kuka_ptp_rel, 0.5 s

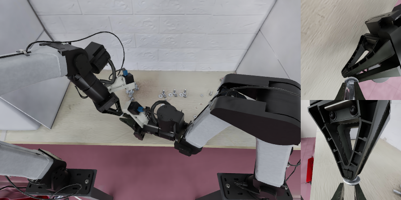R joints 63 116 35 72 -6 -7, 197 120 83, 35 93 -15, 94 -34 11, 16. L joints -24 82 59 -61 27 27, 202 135 114, -9 -45 -89, -78 -52 35, 12. Camera -85 12 569, 60 3 -80, 3 -100 -1

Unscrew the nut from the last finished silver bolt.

L: PTP_REL {A1 -0.03, A2 0.17, A3 0.18, A4 -0.23, A5 0.03, A6 0.36}
L: GRIP(0.0)
